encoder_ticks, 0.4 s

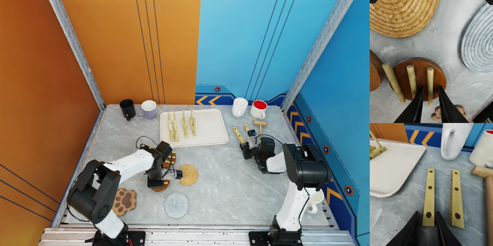R joints -2 114 40 41 -16 -11, 450 -271 13, 81 26 -52, 30 -95 0, 34. L joints -29 93 53 -50 0 56, 226 174 28, 0 0 -100, -100 -8 0, 28. Camera -129 51 874, 65 0 -76, 0 -100 0
2025,3340,2499,2511,1861,1928,34,1713,3107,2656,1474,2053,2680,28

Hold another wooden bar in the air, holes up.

2032,3341,2504,2507,1873,1934,34,1713,3107,2656,1475,2053,2679,28
